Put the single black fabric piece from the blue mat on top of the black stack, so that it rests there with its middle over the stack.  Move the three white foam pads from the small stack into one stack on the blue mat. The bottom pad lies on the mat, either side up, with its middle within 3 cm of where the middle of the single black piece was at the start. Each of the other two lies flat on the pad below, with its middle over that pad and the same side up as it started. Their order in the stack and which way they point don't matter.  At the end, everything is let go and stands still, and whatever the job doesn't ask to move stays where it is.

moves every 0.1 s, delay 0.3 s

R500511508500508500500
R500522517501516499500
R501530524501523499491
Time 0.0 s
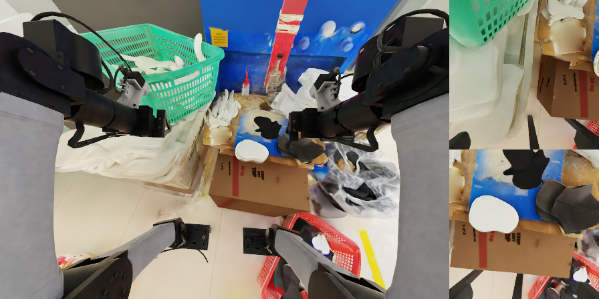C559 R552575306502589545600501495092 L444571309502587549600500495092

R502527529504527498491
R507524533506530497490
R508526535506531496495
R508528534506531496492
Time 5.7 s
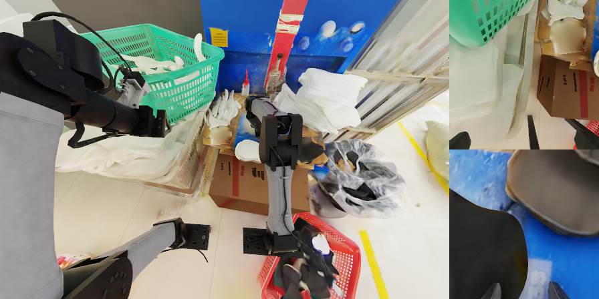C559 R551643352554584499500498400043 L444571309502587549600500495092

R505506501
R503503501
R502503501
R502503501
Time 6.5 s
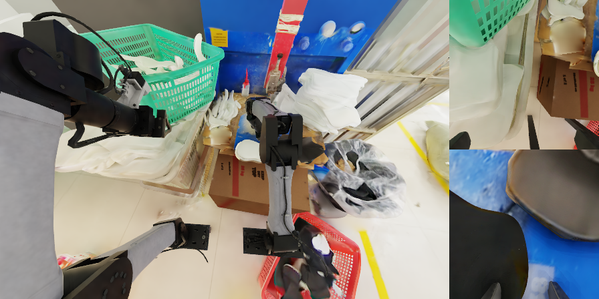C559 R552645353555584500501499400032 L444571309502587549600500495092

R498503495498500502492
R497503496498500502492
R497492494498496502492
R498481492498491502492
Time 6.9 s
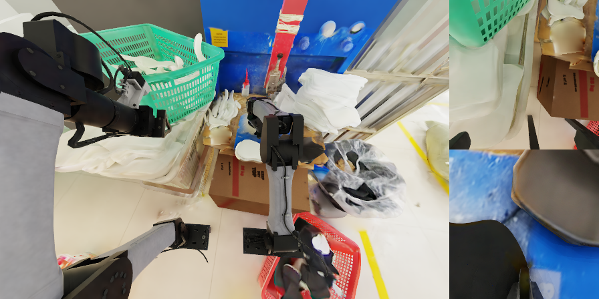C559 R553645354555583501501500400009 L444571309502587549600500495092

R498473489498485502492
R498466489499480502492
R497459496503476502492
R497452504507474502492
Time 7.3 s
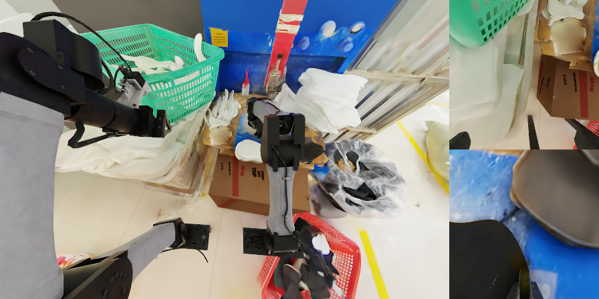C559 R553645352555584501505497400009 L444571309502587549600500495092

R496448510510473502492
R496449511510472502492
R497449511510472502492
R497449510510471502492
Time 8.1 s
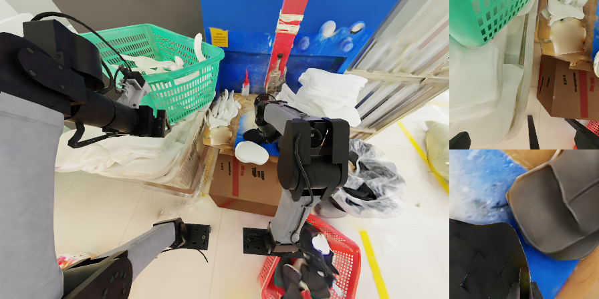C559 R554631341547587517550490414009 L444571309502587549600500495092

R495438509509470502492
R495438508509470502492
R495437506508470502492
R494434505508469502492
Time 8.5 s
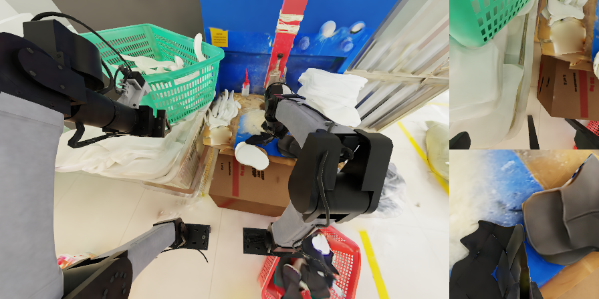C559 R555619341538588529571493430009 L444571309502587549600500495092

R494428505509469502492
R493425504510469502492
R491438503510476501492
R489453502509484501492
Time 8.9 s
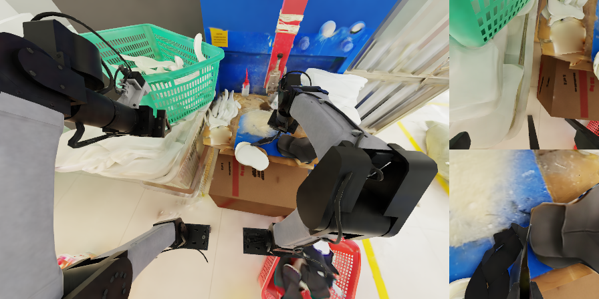C559 R556610341526589537587495451009 L444571309502587549600500495092

R488465502508490501492
R490467504509494501492
R492465506511496501492
R493464508512497501492
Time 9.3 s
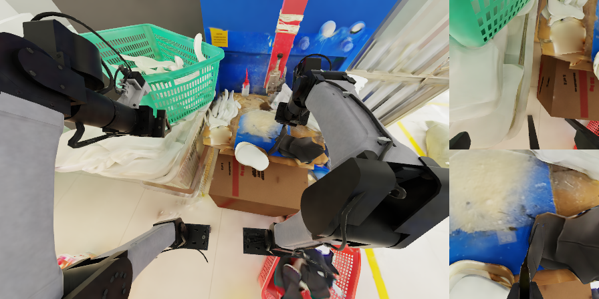C559 R557601340518590541595496468009 L444571309502587549600500495092

R494467507511498501492
R496475505508499501492
R497488504505499500492
R499500503
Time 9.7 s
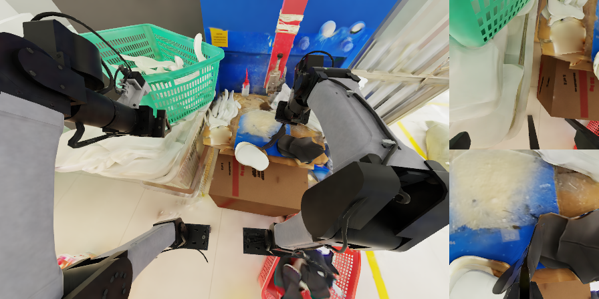C559 R556597341515589544596497471009 L444571309502587549600500495092

R500504502
R501504502
R500504502
R500504502
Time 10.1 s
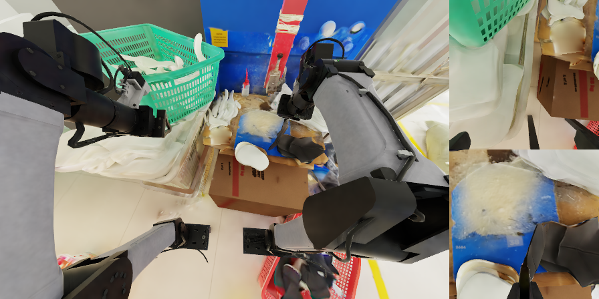C559 R555592341515586549596499472009 L444571309502587549600500495092

R501504502
R501504501
R500504501
R500503500
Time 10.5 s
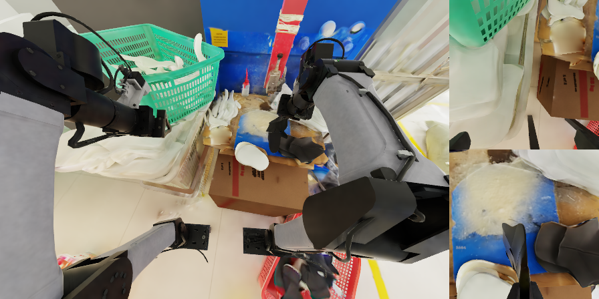C559 R555592342515586549596500472009 L444571309502587549600500495092

R501502500
hold
hold
hold
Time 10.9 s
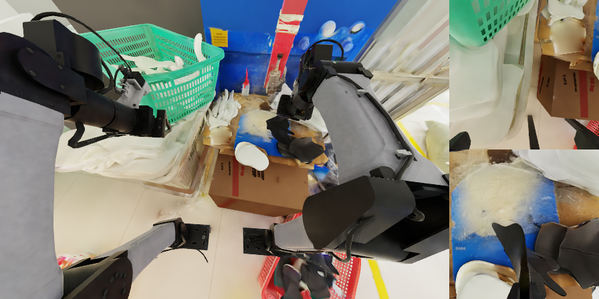C559 R555592342515586550596500472009 L444571309502587549600500495092

hold
hold
hold
hold
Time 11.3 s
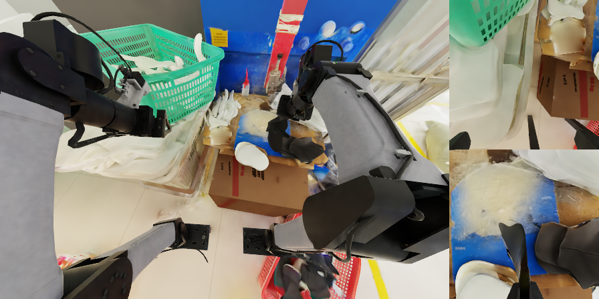C559 R555593342515586549596499472009 L444571309502587549600500495092

hold
hold
hold
hold
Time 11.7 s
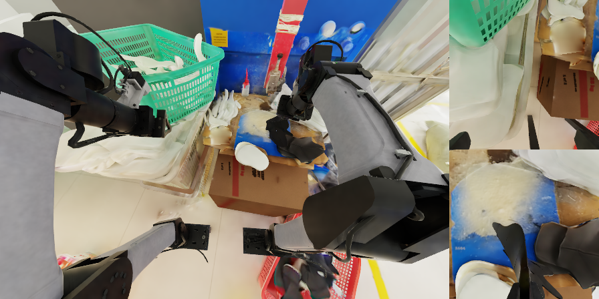C559 R555593342515586549596499472009 L444571309502587549600500495092

hold
hold
hold
hold
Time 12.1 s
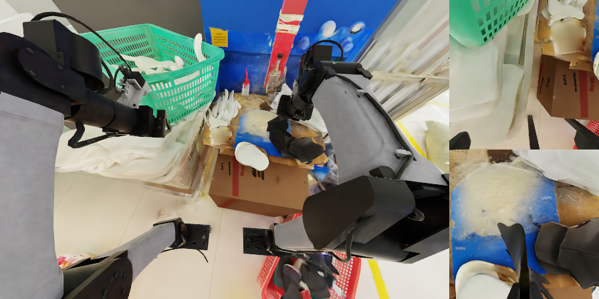C559 R555593342515586549596499472009 L444571309502587549600500495092

hold
hold
hold
hold
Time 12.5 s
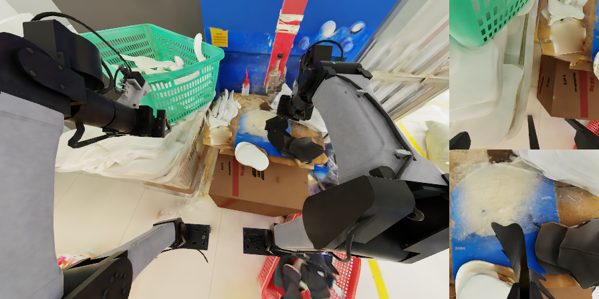C559 R555593342515586549596499472009 L444571309502587549600500495092

hold
hold
hold
hold
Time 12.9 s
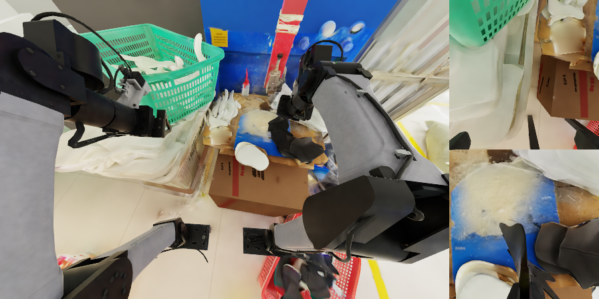C559 R555593342515586549596499472009 L444571309502587549600500495092

hold
hold
hold
hold
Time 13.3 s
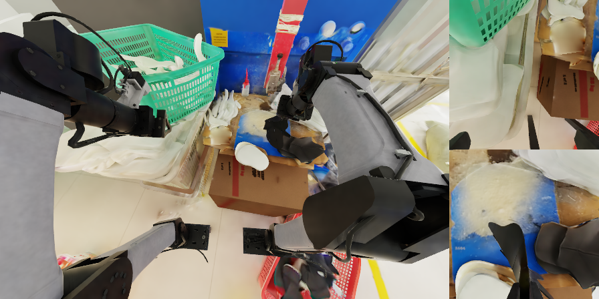C559 R555593342515586549596499472009 L444571309502587549600500495092

hold
hold
hold
hold
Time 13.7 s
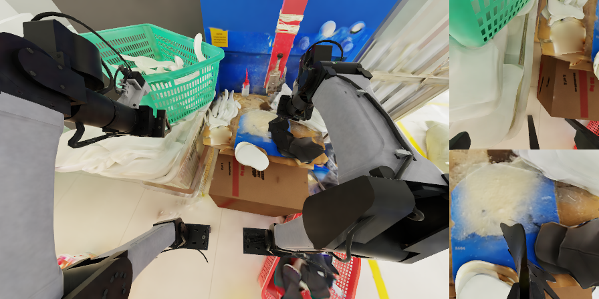C559 R555593342515586549596499472009 L444571309502587549600500495092

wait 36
R513502497
R527505494
R537507492
R542505492
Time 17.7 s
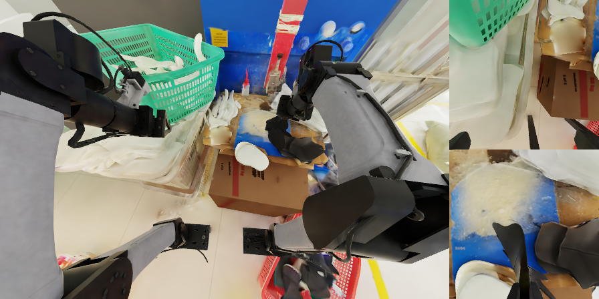C559 R555593342515586549596499472009 L444571309502587549600500495092

R537504495503498500492
R534505497504497500492
R531510498505496500492
R530514498505496500492
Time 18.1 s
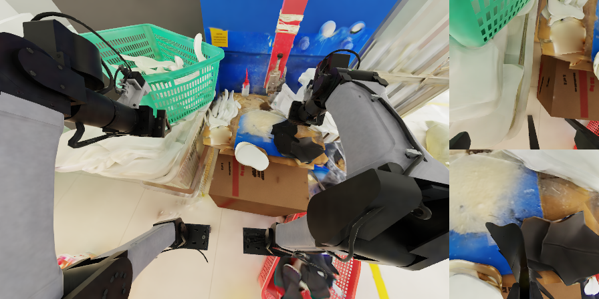C559 R567597337516588545595498469009 L444571309502587549600500495092

R529518499505496500492
R529517500506496500492
R530519502506496499492
R530522502505497499492
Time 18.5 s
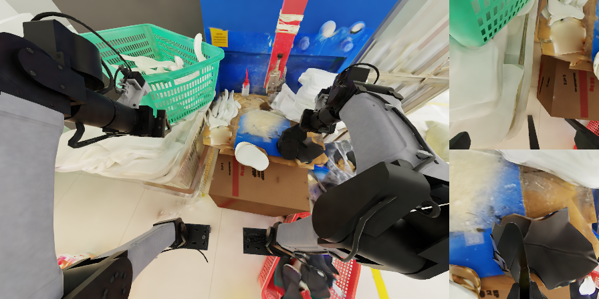C559 R578604334515588544595499469009 L444571309502587549600500495092

R530524502505497500492
R531527502504497500492
R530525502504497500492
R526522503504497500492
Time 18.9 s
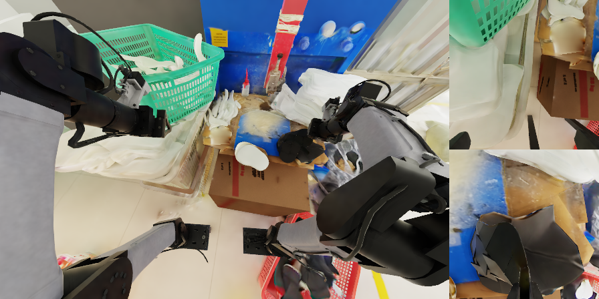C559 R587611331515588545595499469009 L444571309502587549600500495092

R521517504505496499492
R513510505505496500492
R511508505504497500492
R511507506504497500492
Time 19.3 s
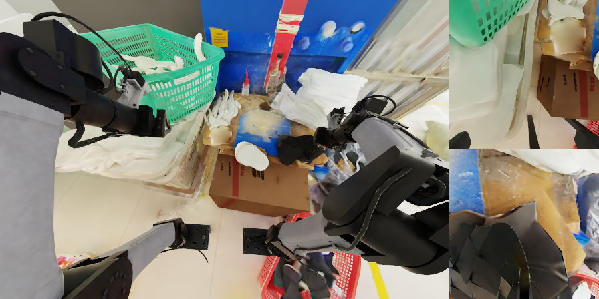C559 R596620328515588545595500469009 L444571309502587549600500495092

R511509504503498500492
R511510503503499501492
R509509502
R508508503503499501492
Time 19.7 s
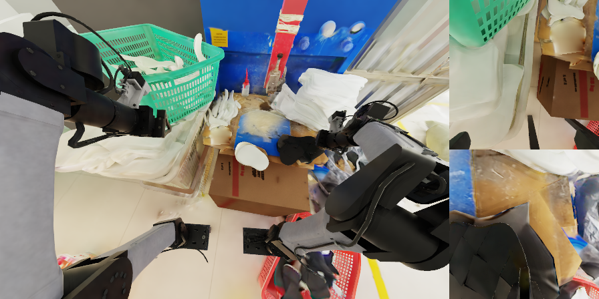C559 R599622328515587547596499471009 L444571309502587549600500495092

R508508503502498501492
R508508503502498501492
R506507503
R505503504503499501492
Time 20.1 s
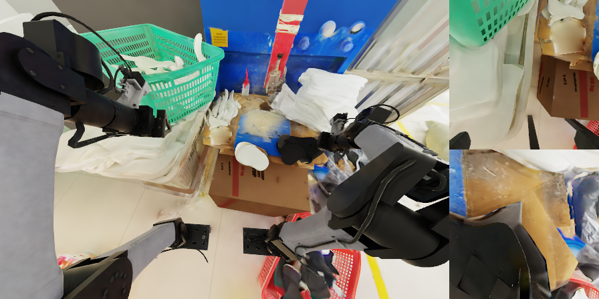C559 R602624328515587547596499471009 L444571309502587549600500495092

R503501504503499501492
R503501504503499501492
R503502503
R503502503
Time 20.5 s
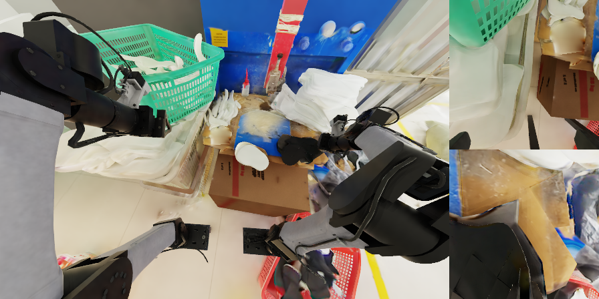C559 R603626327515587547596499471009 L444571309502587549600500495092

R502502503
R500503502
R499501502
R499500501
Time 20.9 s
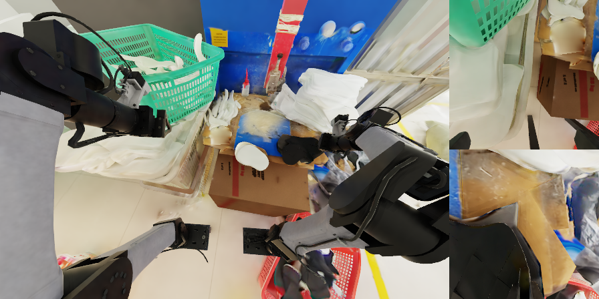C559 R603626328514586549596500472009 L444571309502587549600500495092

hold
hold
hold
R500500500500500500534
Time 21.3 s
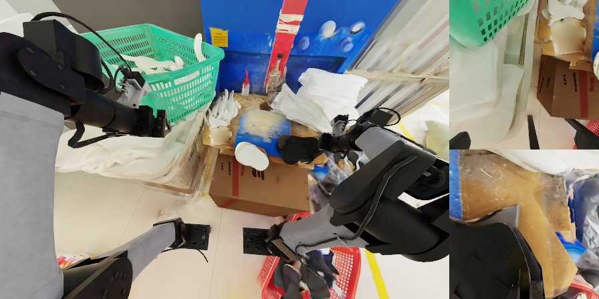C559 R603626328514586549596501472009 L444571309502587549600500495092

R500500500500500500534
R500500500500500500524
hold
hold
hold
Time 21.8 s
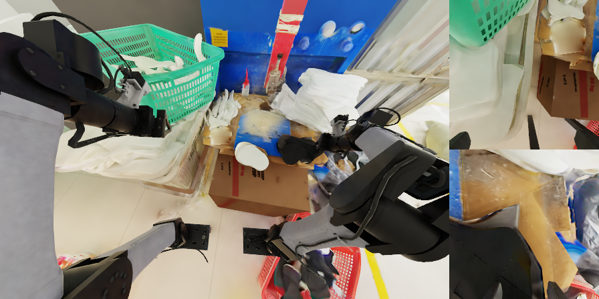C559 R603626328514586550596501472041 L444571309502587549600500495092

R491490492
R482480484499501500500
R470475479498501500500
R463467478498502500500
R458471477497504500509
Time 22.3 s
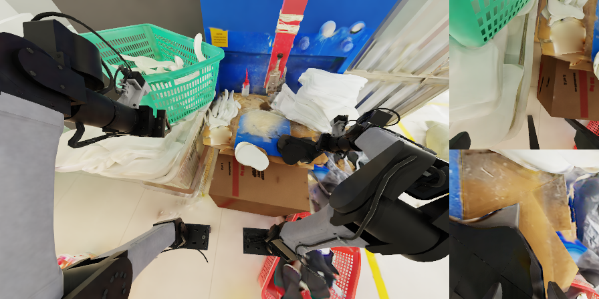C559 R603627328513586549596501472041 L444571309502587549600500495092

R454482476494505501509
R452493473492507503510
R454496473491508503505
R456495472491509502508
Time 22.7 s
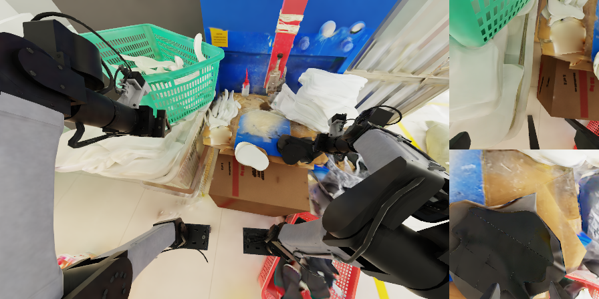C559 R593620324513586550596501473047 L444571309502587549600500495092

R457493473492509501505
R458493472492509500508
R458494471491510500505
R459496471491510500508
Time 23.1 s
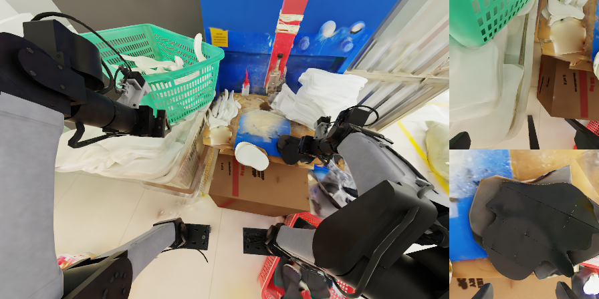C559 R578620319511589544596503471057 L444571309502587549600500495092

R460498470491510500505
R461500470491511500500
R462501471492511500500
R463503473492511499500
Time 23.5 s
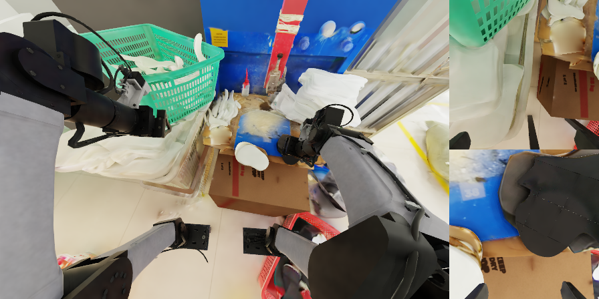C559 R563620315510591539595503469066 L444571309502587549600500495092

R464504473493511499500
R465505474493511498500
R466505475493511498500
R468504476494511498500
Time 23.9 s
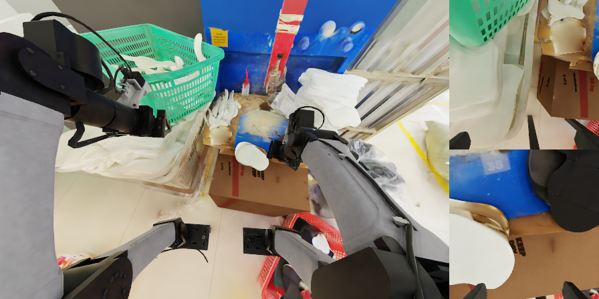C559 R548622311508594533594504466068 L444571309502587549600500495092

R469505476494511497500
R472507476493511497500
R477507478493511496500
R485508480493510496500
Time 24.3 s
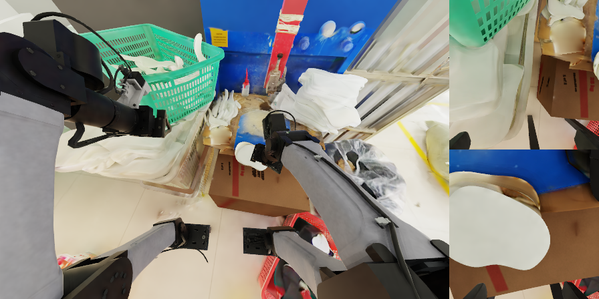C559 R534624308507595530593505463068 L444571309502587549600500495092

R496504483494509495500
R499501485496508494500
R499500486496507494500
R497501487496505494500
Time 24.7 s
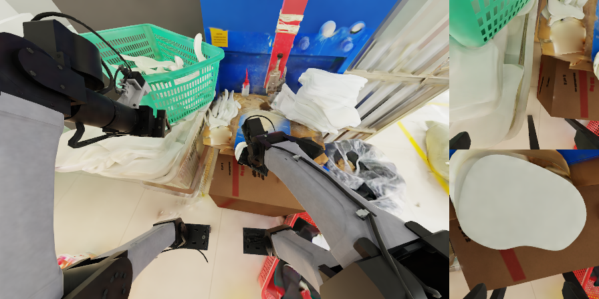C559 R523626305505596526591506459068 L444571309502587549600500495092

R499500488496505494500
R501499489497505494500
R502497490497504494500
R502497490497504494500
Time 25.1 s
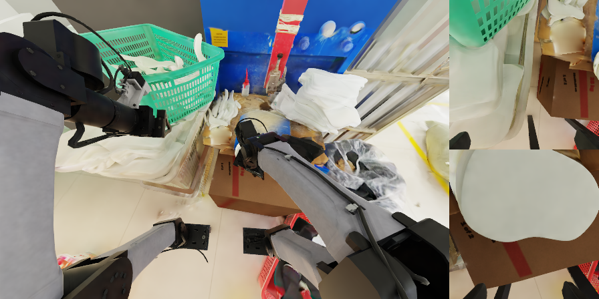C559 R519628303506597524590506456068 L444571309502587549600500495092

R501497490497504494500
R503495491498503493500
R506494493498503493500
R509493494499503493500
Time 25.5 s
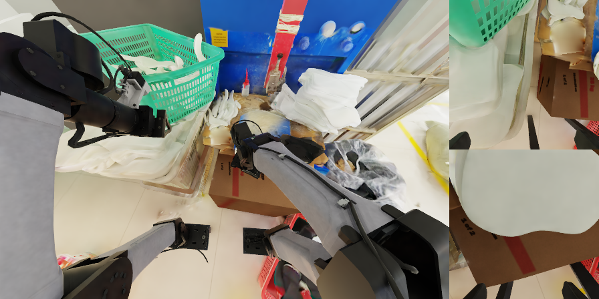C559 R516629302506597522589505455068 L444571309502587549600500495092

R510492495499503493500
R510491495499502494500
R510491495499502494500
R508492495499502495500
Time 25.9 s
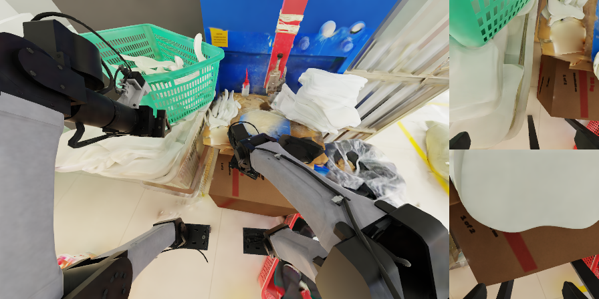C559 R515630301506598521589505454068 L444571309502587549600500495092

R506494496499501496500
R504496496
R502498498
R500498499
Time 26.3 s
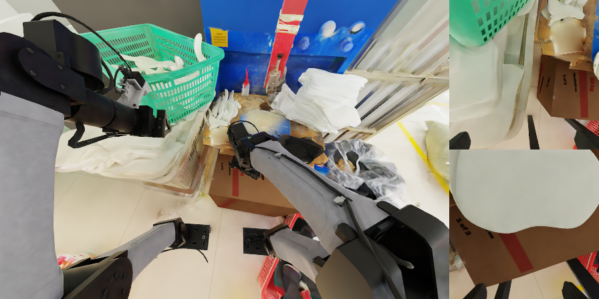C559 R517629301510597520588501452068 L444571309502587549600500495092

R499498500
R499498501
R499498501
R499498501
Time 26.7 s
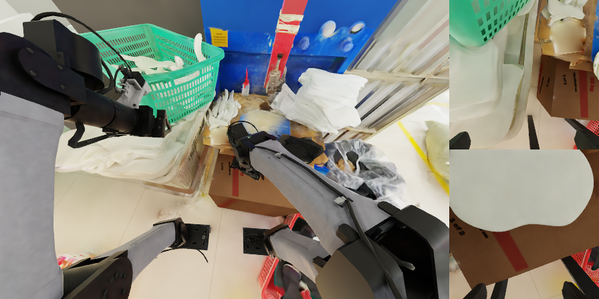C559 R518628300512597519588498452068 L444571309502587549600500495092

R499498501
R499499501
hold
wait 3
R502513504501499500500
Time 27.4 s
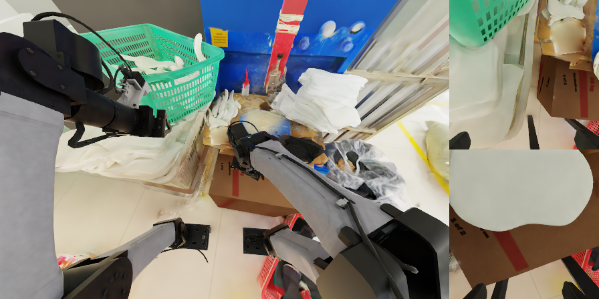C559 R518628300512597519588499452068 L444571309502587549600500495092

R504525506501498500500
R507537507500496500500
R509546508499495500500
R509545510499495500500
R506542511500495501500
R503533512500495501500
R502527512500496501500
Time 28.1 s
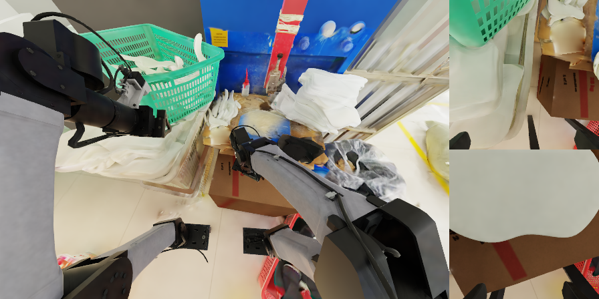C559 R520635301512597520589498454068 L444571309502587549600500495092

R504521513499495501500
R506517512498494501500
R507514513498491501500
R505511516498487502500
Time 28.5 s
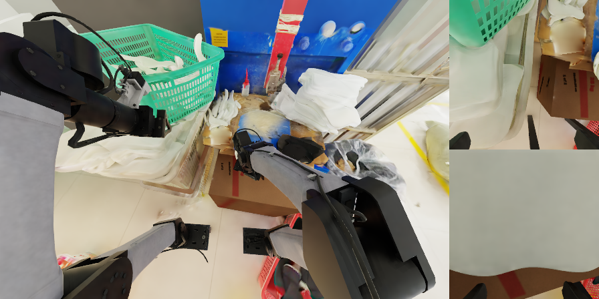C559 R521642305512597522590498457068 L444571309502587549600500495092

R504509519499485502500
R503507522500484502500
R503508522500483502500
R503508521500483502500
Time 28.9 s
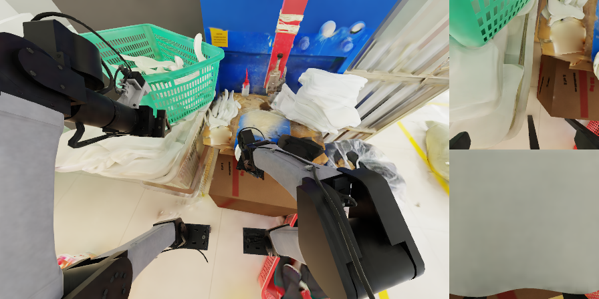C559 R524644307511597521593497463068 L444571309502587549600500495092

R503508520500486502500
R502508519500490502500
R501508517500492502500
R499508513500495502500
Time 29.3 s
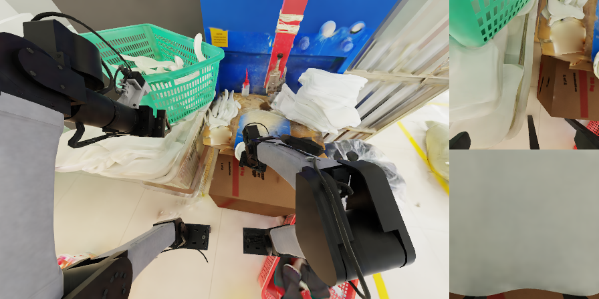C559 R526644312508597522597497476068 L444571309502587549600500495092

R500509512500496503500
R500509512500498503500
R501509514500498503500
R501509514
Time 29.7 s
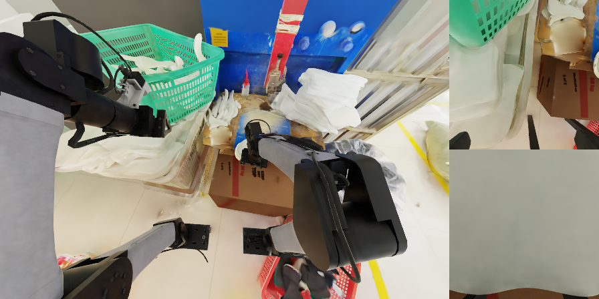C559 R527644316507597523598497482068 L444571309502587549600500495092

R500508511
R500509509
R499509507
R499509506
